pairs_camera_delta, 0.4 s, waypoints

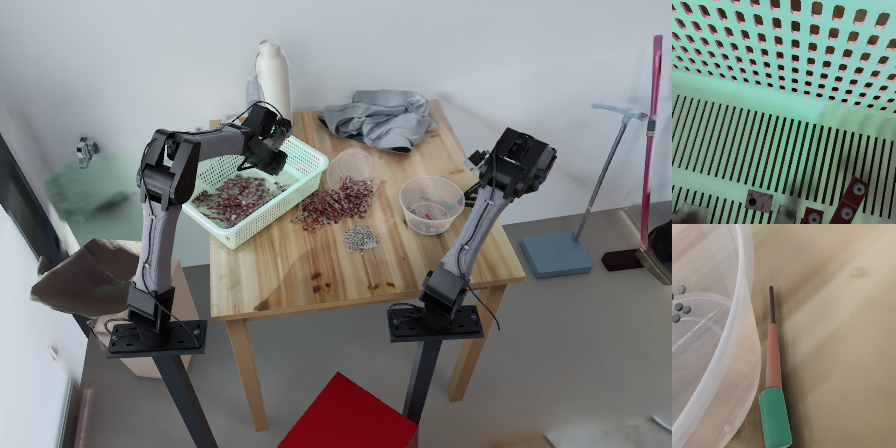R 347 -68 1459, -76 21 62, 50 -43 76, 31. L -160 -157 1473, 26 16 95, 86 41 -31, 11. Camera 1064, 0 -68 -73

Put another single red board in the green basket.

R: position x=+0 y=+0 z=+0 grip=+1 | L: position x=+12 y=+31 z=+55 rotation rx=-1.2 ry=+11.5 rz=+7.5 grip=-11
